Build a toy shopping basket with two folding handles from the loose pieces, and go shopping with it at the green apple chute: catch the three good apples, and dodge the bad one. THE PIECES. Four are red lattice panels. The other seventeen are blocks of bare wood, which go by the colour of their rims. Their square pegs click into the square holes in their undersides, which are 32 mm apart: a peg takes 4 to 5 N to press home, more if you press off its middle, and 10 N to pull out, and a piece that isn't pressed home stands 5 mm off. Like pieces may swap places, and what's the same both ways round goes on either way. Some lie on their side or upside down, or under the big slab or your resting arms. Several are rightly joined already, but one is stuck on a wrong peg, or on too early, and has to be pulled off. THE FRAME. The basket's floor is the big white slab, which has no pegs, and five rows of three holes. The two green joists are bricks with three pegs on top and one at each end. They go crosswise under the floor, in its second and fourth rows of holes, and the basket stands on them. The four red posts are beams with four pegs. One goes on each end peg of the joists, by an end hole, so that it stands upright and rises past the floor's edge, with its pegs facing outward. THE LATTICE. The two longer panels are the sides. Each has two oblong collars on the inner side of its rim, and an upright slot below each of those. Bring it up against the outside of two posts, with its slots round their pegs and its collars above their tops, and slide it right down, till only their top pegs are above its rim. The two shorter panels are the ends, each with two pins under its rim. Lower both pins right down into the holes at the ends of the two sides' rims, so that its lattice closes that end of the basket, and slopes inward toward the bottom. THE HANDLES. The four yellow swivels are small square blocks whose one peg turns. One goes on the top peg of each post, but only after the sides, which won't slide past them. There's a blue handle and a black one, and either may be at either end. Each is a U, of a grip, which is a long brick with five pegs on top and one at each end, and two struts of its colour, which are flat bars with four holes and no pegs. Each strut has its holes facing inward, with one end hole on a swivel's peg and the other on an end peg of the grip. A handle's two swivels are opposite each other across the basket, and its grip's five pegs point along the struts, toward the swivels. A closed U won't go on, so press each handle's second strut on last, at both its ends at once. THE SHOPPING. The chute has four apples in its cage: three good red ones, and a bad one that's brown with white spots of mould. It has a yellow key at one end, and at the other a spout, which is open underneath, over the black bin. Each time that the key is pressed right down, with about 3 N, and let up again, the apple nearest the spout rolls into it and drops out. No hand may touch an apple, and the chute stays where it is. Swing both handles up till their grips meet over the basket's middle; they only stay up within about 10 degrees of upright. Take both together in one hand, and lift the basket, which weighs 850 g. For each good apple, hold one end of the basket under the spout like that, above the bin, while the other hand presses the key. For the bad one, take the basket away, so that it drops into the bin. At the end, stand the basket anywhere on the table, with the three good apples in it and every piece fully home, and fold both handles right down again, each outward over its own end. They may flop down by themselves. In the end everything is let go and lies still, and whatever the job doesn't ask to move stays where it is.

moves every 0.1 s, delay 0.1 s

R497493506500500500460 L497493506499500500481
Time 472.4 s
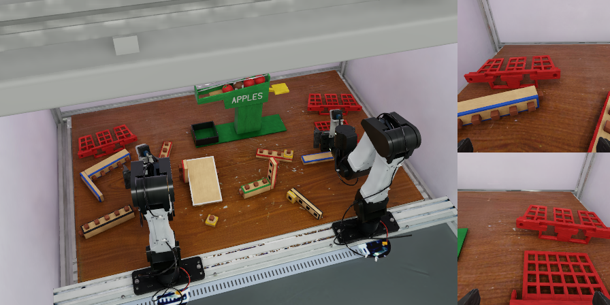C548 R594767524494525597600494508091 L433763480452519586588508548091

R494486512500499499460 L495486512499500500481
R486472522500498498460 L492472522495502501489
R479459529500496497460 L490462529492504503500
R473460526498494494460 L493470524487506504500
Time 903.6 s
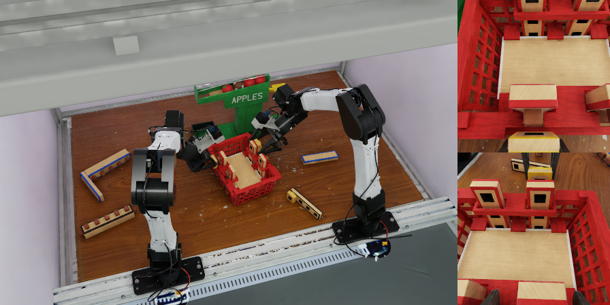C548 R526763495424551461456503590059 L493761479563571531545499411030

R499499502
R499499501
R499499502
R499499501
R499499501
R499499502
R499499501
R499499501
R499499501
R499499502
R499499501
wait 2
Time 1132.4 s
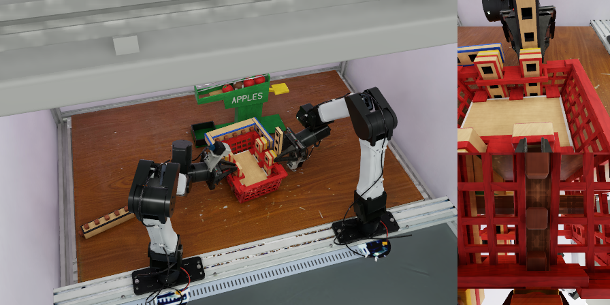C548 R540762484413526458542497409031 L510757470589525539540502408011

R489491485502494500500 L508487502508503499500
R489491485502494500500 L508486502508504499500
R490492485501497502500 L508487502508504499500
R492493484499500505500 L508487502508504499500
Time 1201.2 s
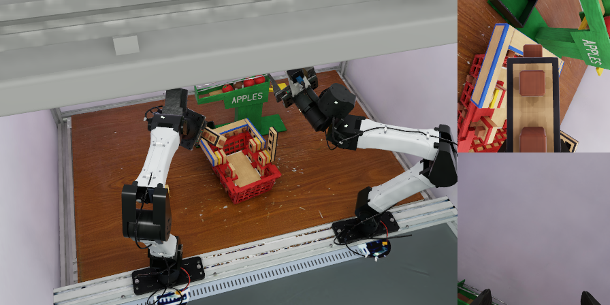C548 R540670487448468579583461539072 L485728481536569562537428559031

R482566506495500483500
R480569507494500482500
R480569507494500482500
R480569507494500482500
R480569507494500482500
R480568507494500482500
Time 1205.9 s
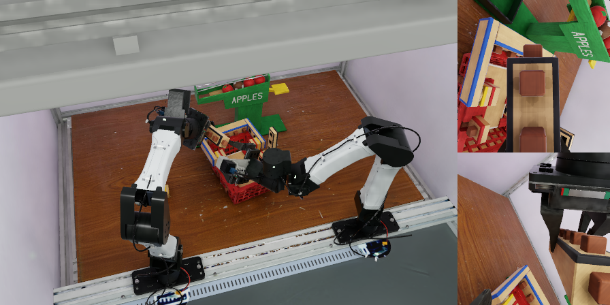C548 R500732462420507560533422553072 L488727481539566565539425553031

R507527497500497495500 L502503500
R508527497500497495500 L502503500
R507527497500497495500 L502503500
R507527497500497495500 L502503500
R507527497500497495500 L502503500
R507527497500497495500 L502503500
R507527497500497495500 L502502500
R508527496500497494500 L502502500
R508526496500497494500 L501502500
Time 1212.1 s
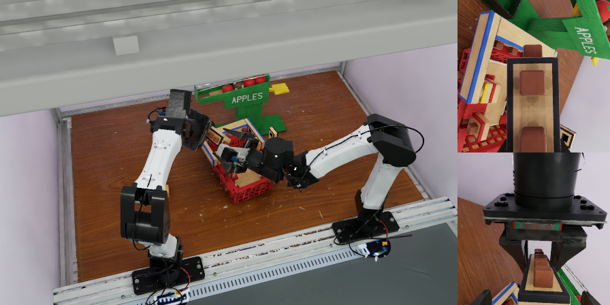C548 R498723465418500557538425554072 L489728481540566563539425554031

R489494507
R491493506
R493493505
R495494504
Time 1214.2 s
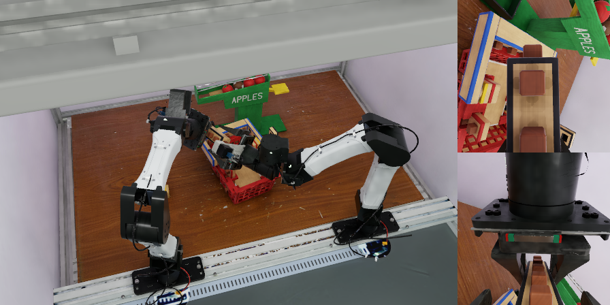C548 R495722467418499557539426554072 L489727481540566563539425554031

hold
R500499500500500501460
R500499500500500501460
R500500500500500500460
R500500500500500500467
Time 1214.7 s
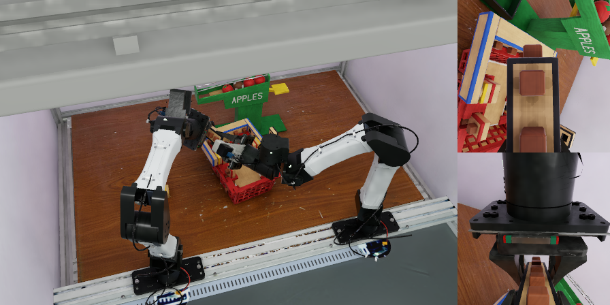C548 R495721467418498557540426554032 L489727481540566563539425554031

R500501500500500500469
R500501500500500500469
R500501500500500500469
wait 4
L500500501500500499520
L500500501500500499520
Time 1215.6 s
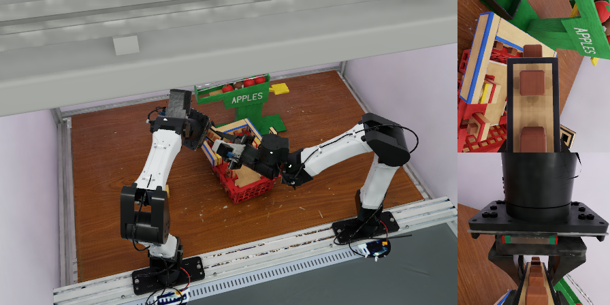C548 R495721467418498557540426554031 L489727481540566563539425554032

L500500501500500500518
hold
R501498500
R501498500 L500503500
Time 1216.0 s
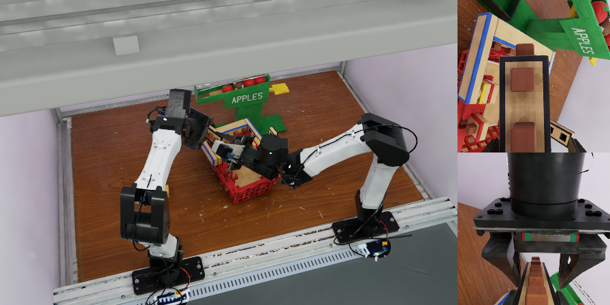C548 R495722467418498557539426554031 L489727481540566564539425553050

R501498500 L500503500
R501498500 L500503500
R501498500 L498499497
R501498500 L496496493
L493490488
L489488483
L488488480
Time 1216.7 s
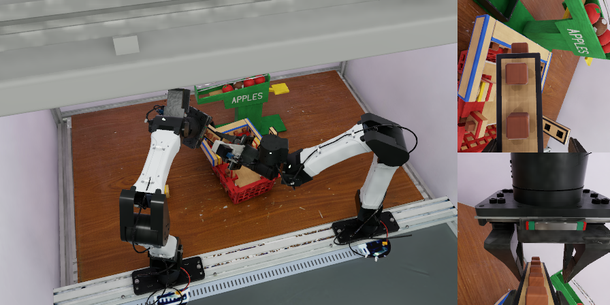C548 R495722467418498557539426554031 L487723479539565565539424552050

L490489479497502500500
L495497483495502499500
L499505489494502499500
L502511493494502499500
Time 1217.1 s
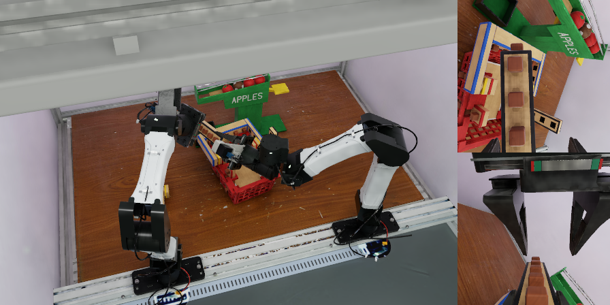C548 R495721467418498557540426554031 L484717475539563567538423551050

L502511495495502500500
L501510496496502500500
L501510497496502500500
L501509497496502499500
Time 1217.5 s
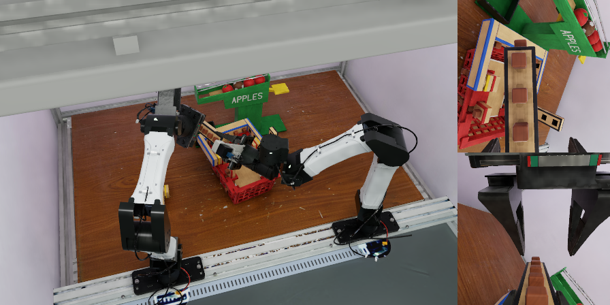C548 R495721467418498557540426554031 L484717475539564566539423551050

L501509497496501499500
L501509497496501499500
L501509497496501499500
L501509497496501499500
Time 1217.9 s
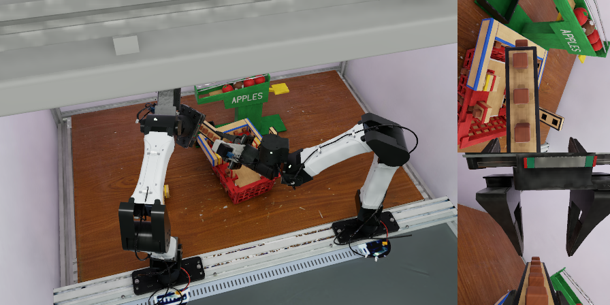C548 R495721467418498557540426554031 L484717475540564566539423551050

L501509497496501499500
L501510497496501500500
L501510497496501500500
L501509497496501500500
L501509498496501500500
L501508498496501500500
L501508498497501500500
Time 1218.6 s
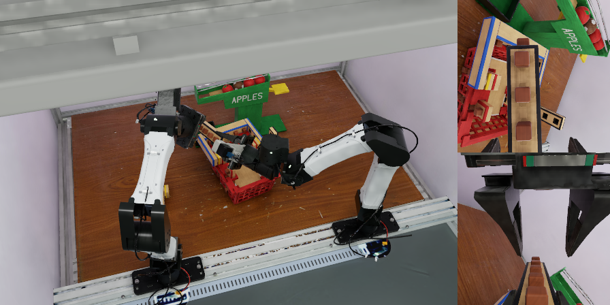C548 R495721467418498557540426554031 L484718474540564565539424552050

L501508499497501500500
L501507499497501500500
L501507499497501500500
L501507499497501499500
L501507499497501499500
L501507499497501500500
L501507499
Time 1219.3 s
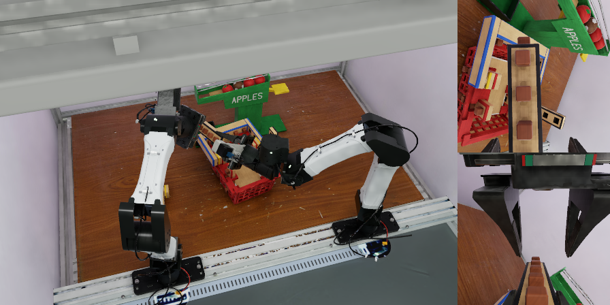C548 R495721467418498557540426554031 L484718474540565565539424552050

L500507499497500500500
L501507500497500500500
L501507500497500500500
L500507500497500500500
L500507500497500499500
L500507500497500500500
L501507500497500500500
L501507500497500500500
L500507500497500500500
L500507500497500500500
L500507500497500499500
L500507500497500500500
L501508500497500500500
L501507500497500500500
L500508500497500500500
L500507500497500500500
L500507500497500499500
L501507500497500500500
L501507500497500500500
L500507500497500500500
L500507500497500500500
L500508500497500500500
L500507500497500500500
L501507500497500500500
L500508500497500500500
L500507500497500500500
L500507500497500500500
L501507499497500500500
L501508500497500499500
R504499509499500499490 L500505499498502502521
R508497518498499499490 L500503498500504504521
R515496530496498499490 L500499498502507508511
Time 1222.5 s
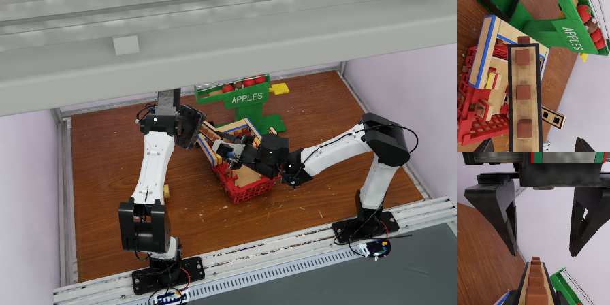C548 R496721468418499557539426555031 L484718474540565565540424551065

R518495535493497500490 L500496497504508510500
R516497529492496500490 L500496497504508510500
R515501526490494499490 L499498497504509512500
R516504524487492498490 L499498497505509513500
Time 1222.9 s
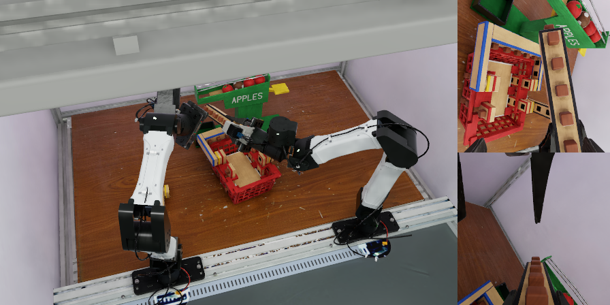C548 R503718481419500558541429557031 L484715474540564566548424544070

R518505528485491498490 L500496497506510514500
R521504528480491498490 L501495497507511516500
R520503525476490499490 L502493496508513518500
R510500513480491500490 L501495496506510515500
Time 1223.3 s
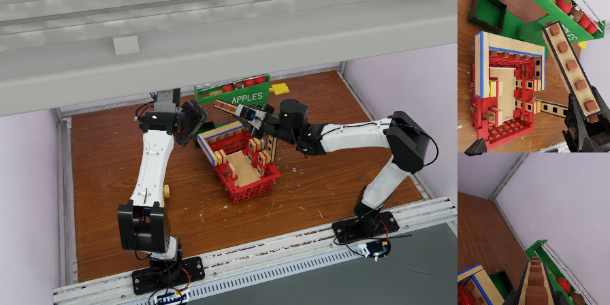C548 R512719493417510556538436567031 L484712473539563567561428533070

R507494508479491502490 L500495496507510516500
R507492507477492503490 L501495496508511518500
R509489508473493504490 L501493496509513520500
R512487512472495505490 L502491497510514521500
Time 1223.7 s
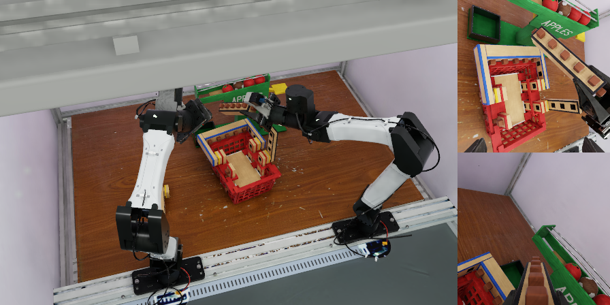C548 R516719500415520548534452581031 L485709472537563568574436519070

R509487506471495505490 L501492497510515522500
R507489503470495504490 L501493497510515523500
R505491501469496504490 L501494497510515523500
R504493502469496503490 L502493498510514523500
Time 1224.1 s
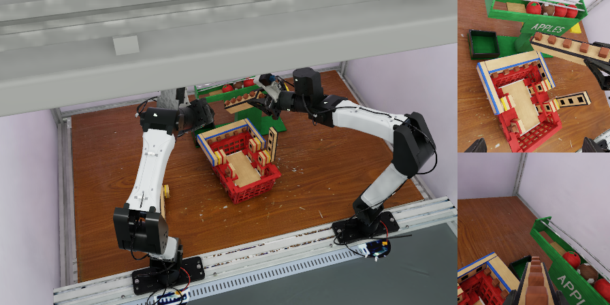C548 R522714505413527542536475590031 L486705471536561570586450500070

R501498502468497502490 L502494499510514523500
R500501501467498501490 L502493499511514524500
R500501500467498501490 L501494501510514524500
R500499499467499502490 L501494501510514524500
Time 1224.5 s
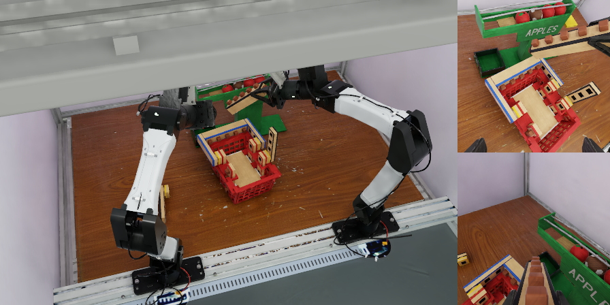C548 R523711507412533533536501593031 L488702471534560573593470481070

R500498500467500502490 L501493502510513524500
R499497499467500502490 L502495503510513524500
R497497498467500502490 L503497504509513524500
R497497498467501501490 L502498506509513524500
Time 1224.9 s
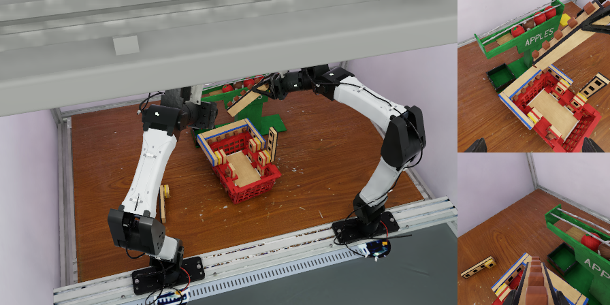C548 R524708508411539525537528589031 L489698470532557575594493466070

R496498497467501501490 L503497508509513524500
R496498497467501501490 L504498509509513525500
R495499497467502500490 L505498511509512525500
R495499497466502500490 L506498512510512525500
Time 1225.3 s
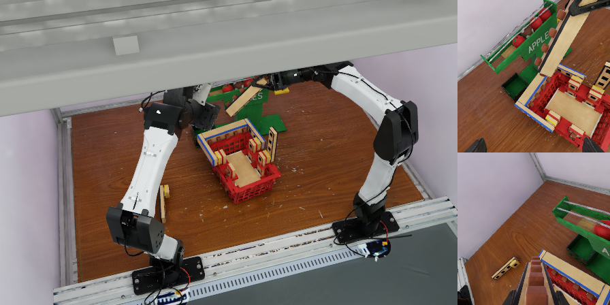C548 R524706509411542516538551577031 L490695471530556577587517454070

R494499496466502500490 L506498515510512524500
R494500495466502500490 L506497517511512524500
R493501495466502499490 L507497521511511523500
R492501495466502498490 L509498523511511523500
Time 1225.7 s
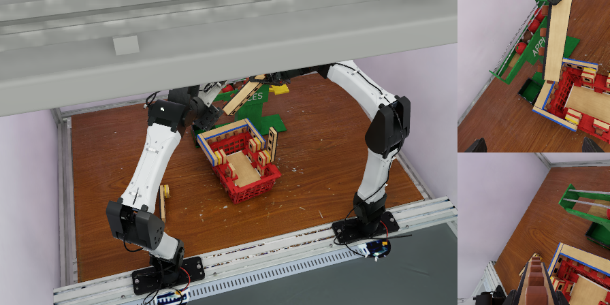C548 R522703509411544508540571558031 L491695473528556578574540446070

R491501495466503498490 L509500524510510520500
R491503494466503498490 L509502525509508517500
R491504493466503497490 L508503523508506514500
R489504492466503497490 L509506522507505511500
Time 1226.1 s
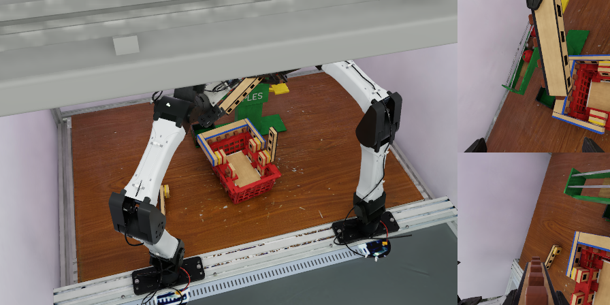C548 R520702509411546500543583536031 L493695478526554580559557443070

R488505492466503496490 L507507517504503507500
R487506490465503496490 L505508513502502505500
R486507490465503496490 L504509510
R484509487465502495490 L504509508
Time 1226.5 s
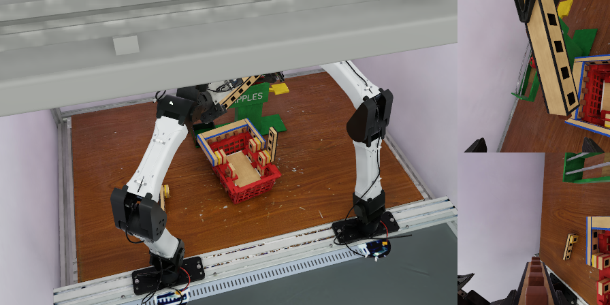C548 R517701510412546493545589510031 L495695481525551582552564444070

R481509485466502495490 L504510507
R480510485466502494490 L503510507
R479511484466502494490 L503511507
R479511485465502493490 L504511507
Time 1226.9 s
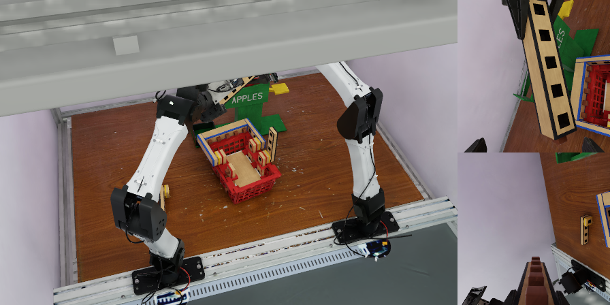C548 R512702508413546485548586484031 L495694482525550583552565445070

R479512484466502493490 L504511507
R480512484469502493490 L503511506
R485512485474501494490 L503511506
R487511487478500495490 L504511506
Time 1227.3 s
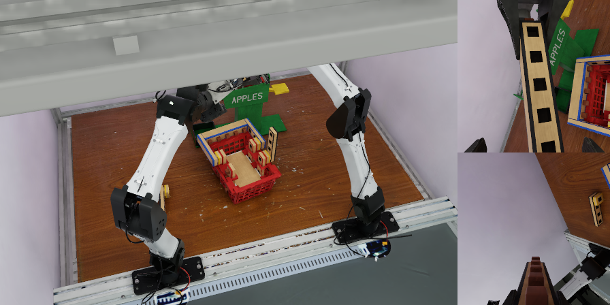C548 R507704506414545477551577461031 L495694482525550583552565445070

R489511489481499496490 L504511506
R489512490483499496490 L503511506
R490512490485499496490 L504511506
R490512490486498496490 L504511506
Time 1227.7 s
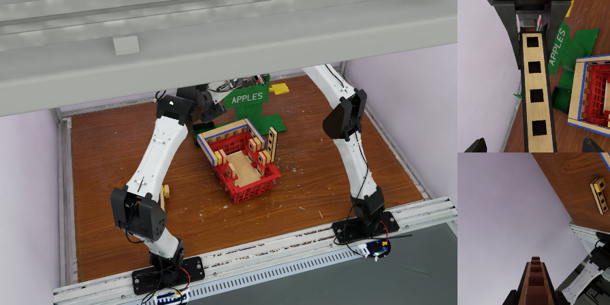C548 R504705504415544473552570451031 L495694482525550583552565445070

R490513490486498497490 L504511506
R490514491487498497490 L504511506
R492513492489498497490 L504511506
R493507493492498498490 L503510506
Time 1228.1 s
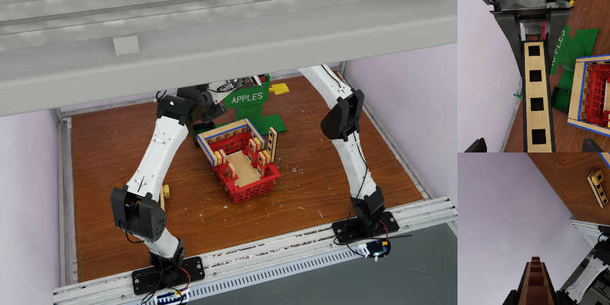C548 R503707503415545471553564445031 L495695482525551583551565444070

R494506494494497499490 L502506505
R495506494494497499490 L500502502
R495509493493497499490
R496510493493497499490
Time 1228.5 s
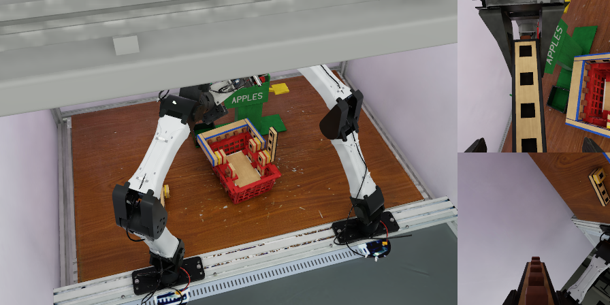C548 R502706503415544471553564444031 L495697483525552582551565443070

R496510493493497499490
R496505493495497500490
R496500492496497501490
R497500492496497501490
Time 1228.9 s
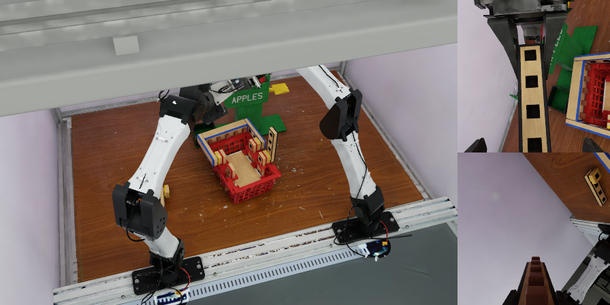C548 R502709503416545470554562442031 L496697483525552582551565443070

R497500492496497501490
R497500492496497500490
R497500492496497500490
R497500491496497500490
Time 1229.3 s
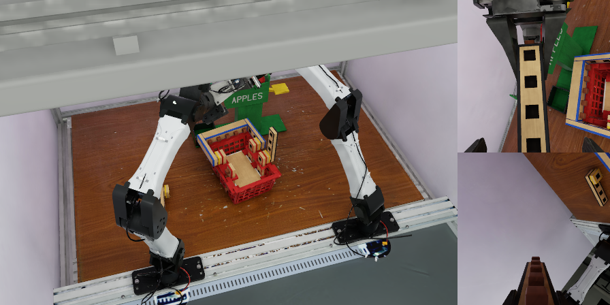C548 R502708503416545470553562443031 L496697483525552582551565443070

R497504492495497500490
R497506492494497499490
R497506492495497499490
R497503492495497500490
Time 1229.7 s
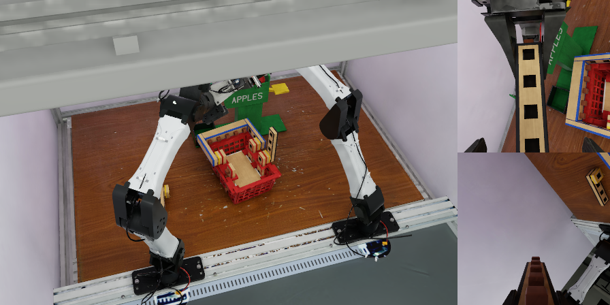C548 R502708503416545470553562443031 L496697483525552582551565444070

R497503492495497500490
R497503492495497500490
R497503492495497500490
R497503492495497500490
R497503493496497500490
R498504495497498499490
